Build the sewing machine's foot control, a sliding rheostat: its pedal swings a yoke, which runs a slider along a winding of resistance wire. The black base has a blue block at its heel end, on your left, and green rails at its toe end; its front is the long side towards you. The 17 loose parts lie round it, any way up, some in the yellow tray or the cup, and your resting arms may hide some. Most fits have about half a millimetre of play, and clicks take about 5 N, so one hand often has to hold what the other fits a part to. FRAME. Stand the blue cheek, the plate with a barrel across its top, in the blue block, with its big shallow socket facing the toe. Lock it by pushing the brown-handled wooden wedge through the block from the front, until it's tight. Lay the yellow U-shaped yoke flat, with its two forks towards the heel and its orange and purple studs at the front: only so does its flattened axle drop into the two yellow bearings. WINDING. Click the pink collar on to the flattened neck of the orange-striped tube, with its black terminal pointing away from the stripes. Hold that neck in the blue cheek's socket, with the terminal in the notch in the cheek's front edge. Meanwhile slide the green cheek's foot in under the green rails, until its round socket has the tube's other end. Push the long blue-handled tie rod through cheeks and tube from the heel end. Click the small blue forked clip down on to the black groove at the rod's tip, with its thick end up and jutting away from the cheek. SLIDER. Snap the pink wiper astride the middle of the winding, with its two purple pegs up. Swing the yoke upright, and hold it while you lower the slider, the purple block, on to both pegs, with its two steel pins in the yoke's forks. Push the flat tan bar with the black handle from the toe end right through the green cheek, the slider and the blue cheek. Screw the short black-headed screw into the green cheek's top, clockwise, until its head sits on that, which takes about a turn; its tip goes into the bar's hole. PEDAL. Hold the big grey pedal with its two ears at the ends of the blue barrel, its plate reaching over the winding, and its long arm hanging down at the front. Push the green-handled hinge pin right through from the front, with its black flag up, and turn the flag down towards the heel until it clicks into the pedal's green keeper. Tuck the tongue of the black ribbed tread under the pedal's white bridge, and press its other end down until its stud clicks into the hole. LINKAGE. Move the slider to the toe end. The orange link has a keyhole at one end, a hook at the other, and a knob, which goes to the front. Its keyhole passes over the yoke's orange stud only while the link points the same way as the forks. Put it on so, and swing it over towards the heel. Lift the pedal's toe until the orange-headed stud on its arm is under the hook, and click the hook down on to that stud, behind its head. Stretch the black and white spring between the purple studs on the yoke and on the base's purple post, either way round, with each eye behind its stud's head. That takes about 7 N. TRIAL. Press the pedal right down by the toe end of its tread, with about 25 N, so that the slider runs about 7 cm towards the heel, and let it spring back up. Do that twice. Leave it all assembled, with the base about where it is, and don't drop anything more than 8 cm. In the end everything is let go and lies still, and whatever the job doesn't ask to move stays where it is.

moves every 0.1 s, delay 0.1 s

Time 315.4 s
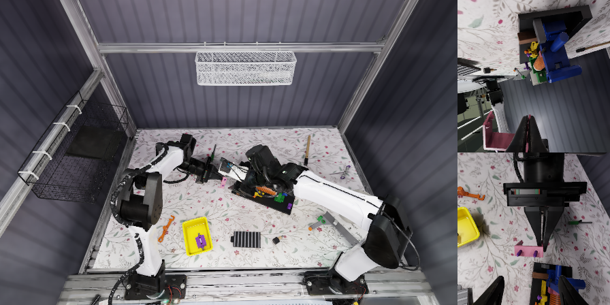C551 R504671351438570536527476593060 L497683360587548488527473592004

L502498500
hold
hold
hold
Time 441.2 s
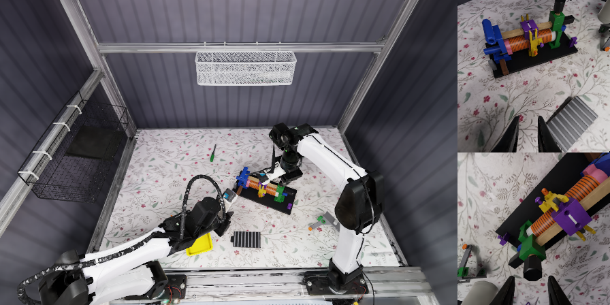C551 R553683358501600499464501593038 L502686328555562556571501430021

R500510504
R501511501
R502511499500500500500
R502511497
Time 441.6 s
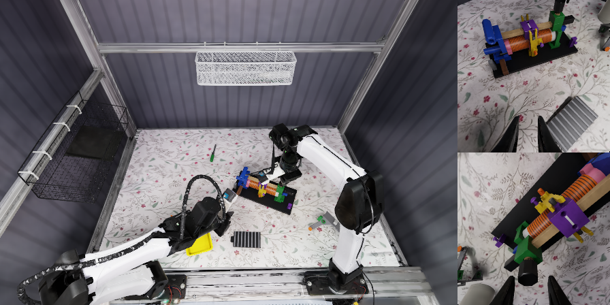C551 R553685359501600500464500593038 L502686328555562556571501430021

R502507498
R501505499
R501503500500500500495
R501502499500500500495
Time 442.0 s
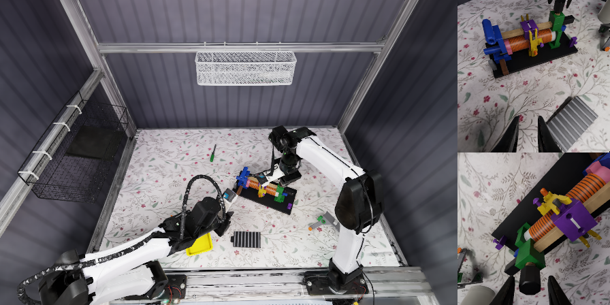C551 R553687359501600499464501593037 L502686328555562556571501430021

R501502499500500500495
R501502499500500500495
R501502499500500500495
R501502499500500500495
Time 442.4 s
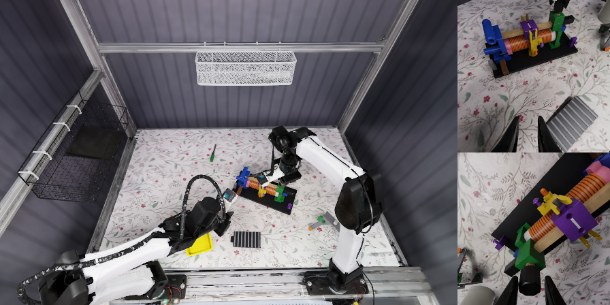C551 R553687359501600499464501593030 L502686328555562556571501430021

R501500499501500500495
R500499500501500500495
R500498500501500500495
R500497501501500500495
